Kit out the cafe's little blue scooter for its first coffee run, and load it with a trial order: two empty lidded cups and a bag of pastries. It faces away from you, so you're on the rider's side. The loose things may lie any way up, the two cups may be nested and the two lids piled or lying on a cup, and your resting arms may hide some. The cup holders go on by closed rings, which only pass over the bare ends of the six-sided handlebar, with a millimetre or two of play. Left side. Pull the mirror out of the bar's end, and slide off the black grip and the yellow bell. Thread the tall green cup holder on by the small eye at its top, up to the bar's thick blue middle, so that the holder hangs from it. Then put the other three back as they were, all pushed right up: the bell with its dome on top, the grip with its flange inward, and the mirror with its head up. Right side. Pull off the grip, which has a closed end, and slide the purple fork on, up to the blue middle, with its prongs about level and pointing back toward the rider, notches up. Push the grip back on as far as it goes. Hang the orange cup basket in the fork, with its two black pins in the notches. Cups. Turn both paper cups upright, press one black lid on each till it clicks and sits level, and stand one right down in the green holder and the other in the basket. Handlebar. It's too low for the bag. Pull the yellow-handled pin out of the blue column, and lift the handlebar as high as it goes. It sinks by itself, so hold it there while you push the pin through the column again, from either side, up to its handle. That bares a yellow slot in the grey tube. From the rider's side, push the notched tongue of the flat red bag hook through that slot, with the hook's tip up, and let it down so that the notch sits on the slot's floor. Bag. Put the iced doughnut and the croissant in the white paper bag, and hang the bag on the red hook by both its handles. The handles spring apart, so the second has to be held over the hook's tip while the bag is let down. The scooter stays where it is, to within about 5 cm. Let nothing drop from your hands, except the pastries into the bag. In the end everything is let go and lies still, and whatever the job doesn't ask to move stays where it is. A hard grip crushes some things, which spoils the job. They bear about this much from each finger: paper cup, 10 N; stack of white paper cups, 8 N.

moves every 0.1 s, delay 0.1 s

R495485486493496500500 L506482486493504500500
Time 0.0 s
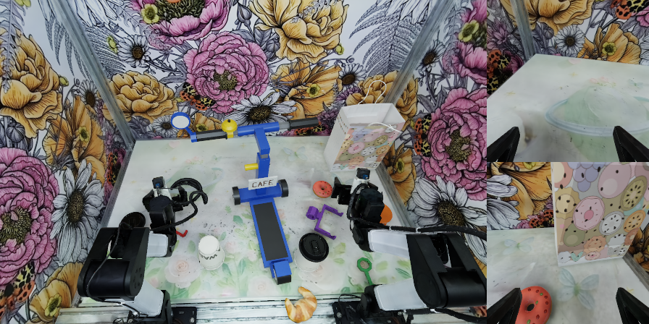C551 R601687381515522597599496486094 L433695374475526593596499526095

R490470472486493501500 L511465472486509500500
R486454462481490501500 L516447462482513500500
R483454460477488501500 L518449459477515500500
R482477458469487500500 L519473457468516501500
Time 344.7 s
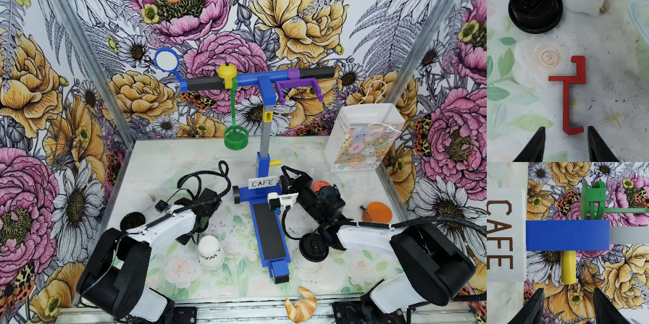C551 R535668374444499583501400499049 L447708339449582526547501588043

L500501498
hold
hold
hold
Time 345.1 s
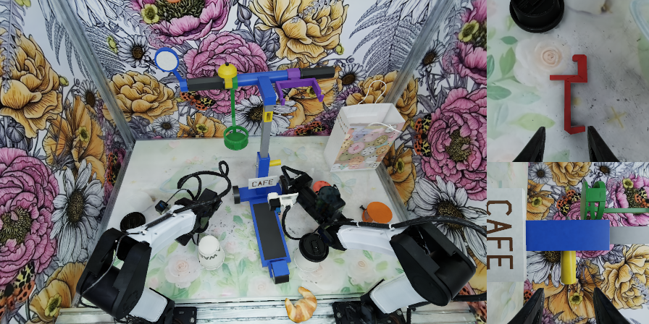C551 R535668374444499583501400499049 L447708339450582526547501588043

L495509502
L491517505500500501500
L489522506
L488522507
L490517509
L491514509
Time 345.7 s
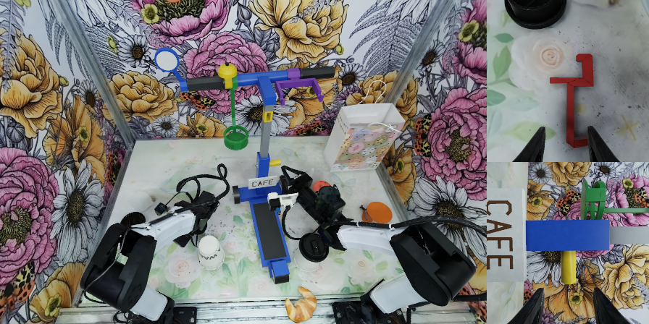C551 R535668374444499583501400499049 L445714340449582525547502588043

L492512507
L492512506
L494509505
L494509504
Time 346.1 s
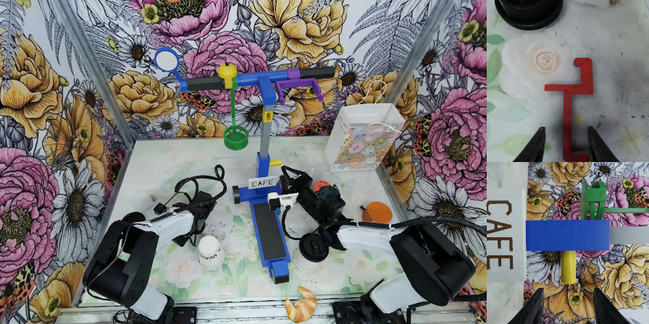C551 R535668374444499583501400499049 L443716342449582526547501588043

L493510503
L493511502
L494509501
L496506501
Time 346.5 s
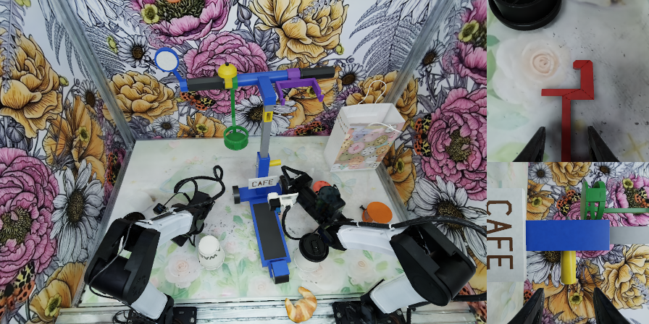C551 R535668374444499583501400499049 L442718342449582526547501588043

L496504501
L496504500
L496504500
L496504499
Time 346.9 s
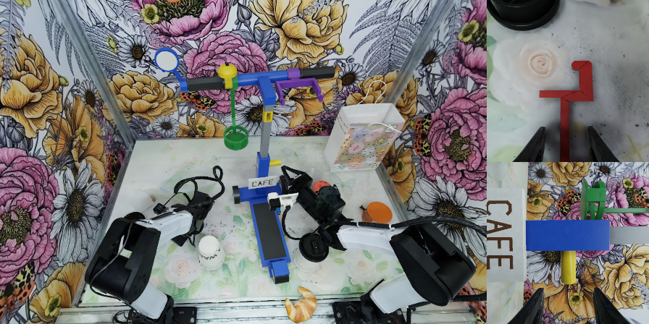C551 R535668374444499583501400499049 L442718342449582526547501588043

L498503500
hold
hold
hold
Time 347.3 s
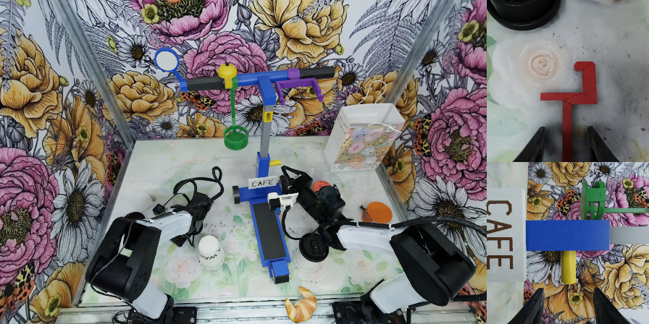C551 R535668374444499583501400499049 L441719342449582526548502588043

hold
L500499500500500501460
L500499500500500501460
L500499500500500501479
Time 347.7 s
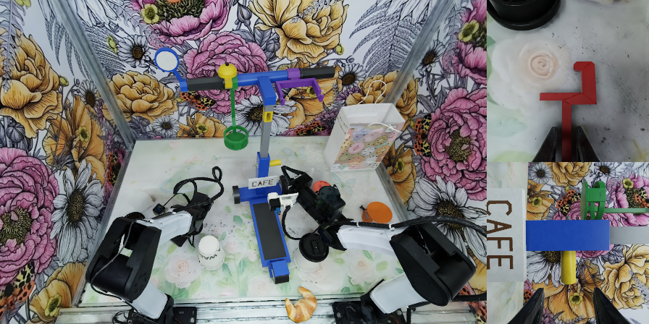C551 R535668374444499583501400499049 L441719342449582526548502588008

L500499500500500501493
L500499500500500501493
L500499500500500501493
L500491500
L500484500
L499473500
L500462502
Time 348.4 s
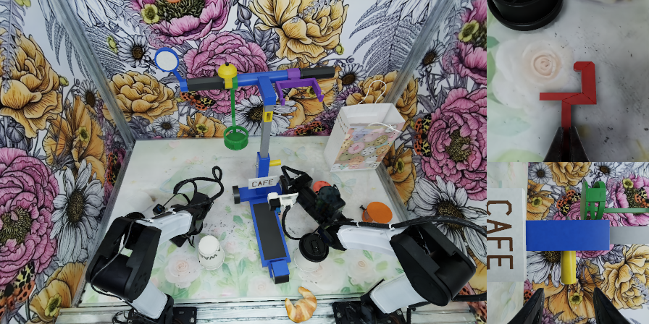C551 R535668374444499583501400499049 L441718341448582524548504588008

L501467503
L500478501
L499490498
L499493499
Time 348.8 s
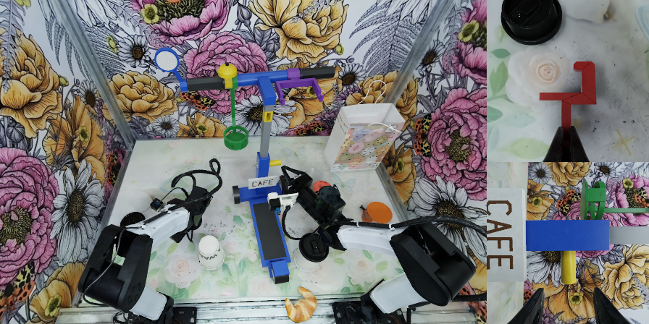C551 R535668374444499583501400499049 L441712342449582525548503588008

L500493501
L501493502
L501493503
L501493504
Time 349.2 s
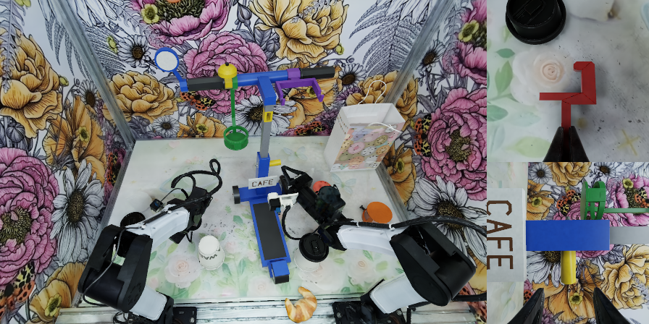C551 R535668374444499583501400499049 L441711341448582524548504588008

L500494504
L500497502
hold
hold
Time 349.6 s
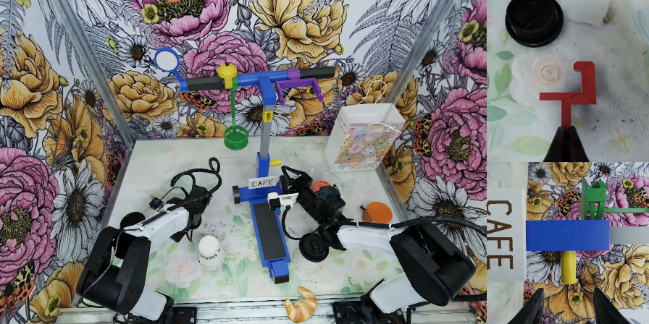C551 R535668374444499583501400499049 L441710342448582526548502588008

hold
hold
L513486501505503493493
L527471502509507487493
L540459504512510481493
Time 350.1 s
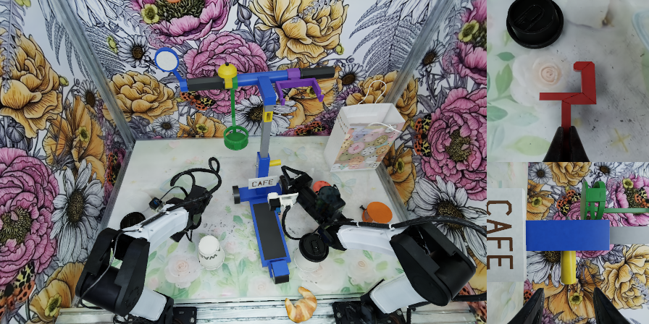C551 R535668374444499583501400499049 L443706343451582531549497587008

L547457504512511478493
L548461502510511477493
L548465500509512477493
L549464500509512477493
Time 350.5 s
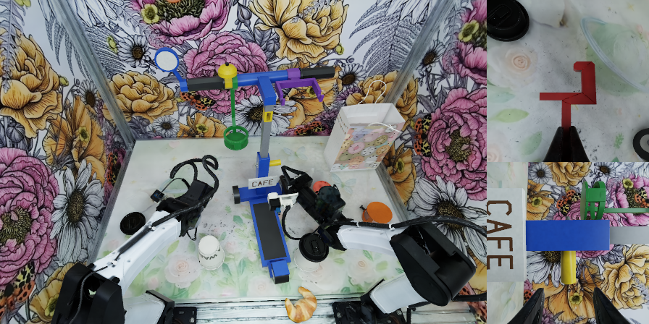C551 R535668374444499583501400499049 L456691345472583549555473579008

L551462502510513477493
L552459503511513476493
L552458504512513476493
L553456505513513475493
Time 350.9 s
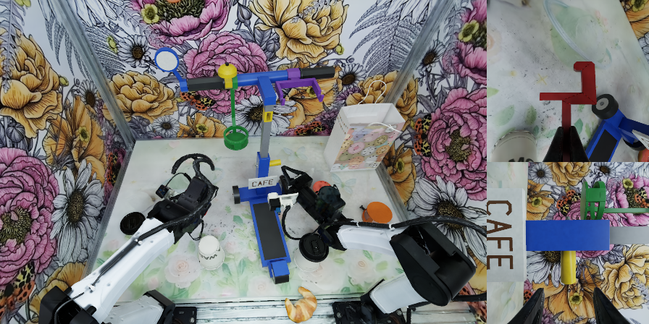C551 R535668374444499583501400499049 L468678345494579561556452568008

L555453507514513475493
L556450508515513474493
L556447508516514474493
L556445508516514473493
